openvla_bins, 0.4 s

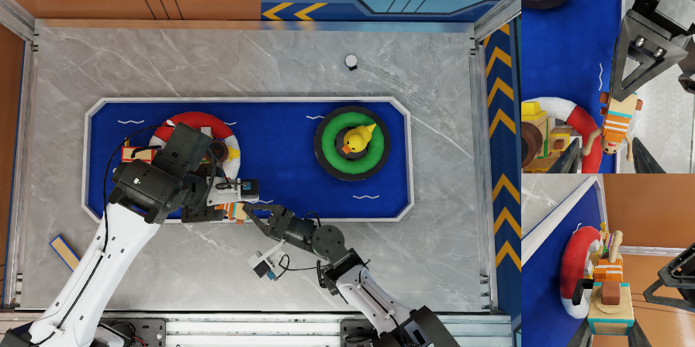R -22 77 740, -90 -39 19, -13 -18 -98, 31. L -77 51 690, 40 18 90, 4 97 -22, 50. Camera 860, 1 -10 -100

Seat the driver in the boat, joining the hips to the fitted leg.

142 135 130 100 134 155 0 151 119 116 64 126 38 135
